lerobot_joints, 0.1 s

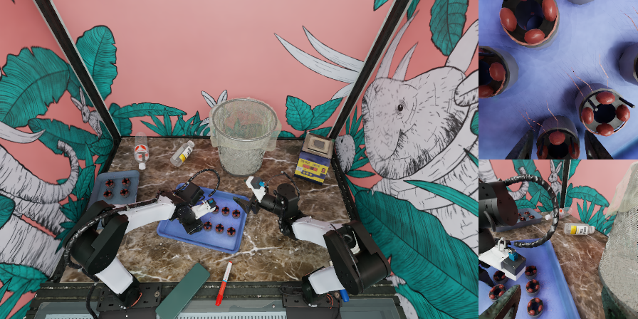R joints 24 83 27 45 -34 -10, 318 -66 171, 53 83 -17, 85 -53 6, 80. L joints -39 96 51 -33 5 20, 250 113 19, 13 -20 -97, -83 -56 1, 47. Camera -125 -23 900, 63 -4 -77, -1 -100 4
{"right_j1.pos": 24.4, "right_j2.pos": 83.3, "right_j3.pos": 27.4, "right_j4.pos": 44.6, "right_j5.pos": -33.9, "right_j6.pos": -10.0, "right_grip.pos": 88, "left_j1.pos": -38.7, "left_j2.pos": 95.6, "left_j3.pos": 51.2, "left_j4.pos": -33.0, "left_j5.pos": 4.7, "left_j6.pos": 20.3, "left_grip.pos": 52}

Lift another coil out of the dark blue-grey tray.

{"right_j1.pos": 24.4, "right_j2.pos": 83.3, "right_j3.pos": 27.4, "right_j4.pos": 44.6, "right_j5.pos": -33.9, "right_j6.pos": -10.0, "right_grip.pos": 89, "left_j1.pos": -38.7, "left_j2.pos": 93.9, "left_j3.pos": 53.1, "left_j4.pos": -36.3, "left_j5.pos": 4.7, "left_j6.pos": 20.3, "left_grip.pos": 51}
